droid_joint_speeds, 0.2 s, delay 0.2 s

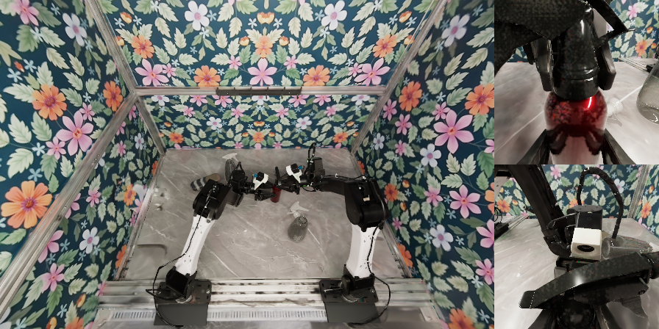R joints 10 121 72 4 -78 -43, 406 -74 134, -2 99 -15, 100 1 -1, 30. L joints -25 147 83 66 73 -3, 406 -61 72, -14 -99 -1, -99 14 4, 47. Camera -113 69 903, 64 0 -77, -1 -100 0

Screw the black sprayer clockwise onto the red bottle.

[-0.01, 0.02, -0.12, 0.28, -0.06, 0.03, 0.78, -0.06, -0.13, -0.37, 0.23, -0.47, -0.01, 0.60]
